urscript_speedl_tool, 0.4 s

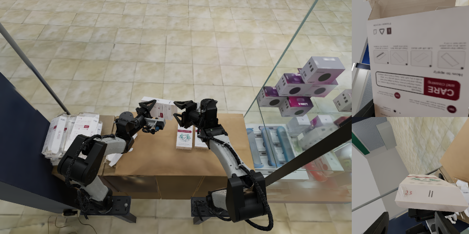R 18 704 492, -72 31 62, -1 89 -45, 57. L -78 764 538, 63 7 77, 17 96 -23, 77. Camera 943, 2 84 54, 100 -2 0

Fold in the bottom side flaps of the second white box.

speedl(in_tool([0.002, 0.004, 0.000, 0.00, 0.01, 0.00]), a=5) # right
rq_move(99) # right
speedl(in_tool([-0.001, -0.001, 0.000, 0.00, 0.00, 0.00]), a=5) # left
rq_move(52) # left
